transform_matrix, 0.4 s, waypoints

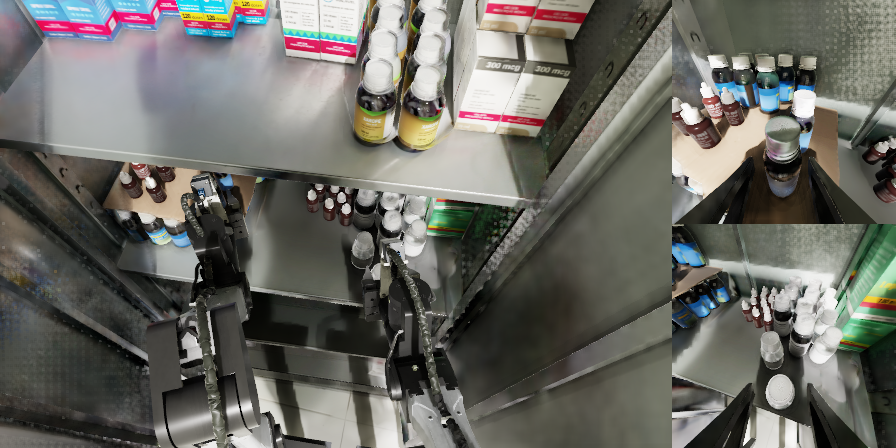R 320 -35 129, 85 24 -47, 27 -96 0, 55. L 419 304 146, 90 38 -21, 39 -92 0, 55. Camera -3 9 843, 50 7 -87, 14 -99 0
right matrix: 0.454 0.271 0.849 0.320 0.132 -0.963 0.237 -0.035 0.881 0.005 -0.473 0.129; gripper: 0.055
left matrix: 0.196 0.394 0.898 0.419 0.085 -0.919 0.385 0.304 0.977 0.001 -0.213 0.146; gripper: 0.055

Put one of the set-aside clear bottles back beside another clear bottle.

right matrix: 0.455 0.272 0.848 0.333 0.128 -0.962 0.240 -0.030 0.881 -0.001 -0.473 0.104
left matrix: 0.196 0.392 0.899 0.383 0.082 -0.920 0.384 0.289 0.977 -0.001 -0.213 0.148; gripper: 0.056
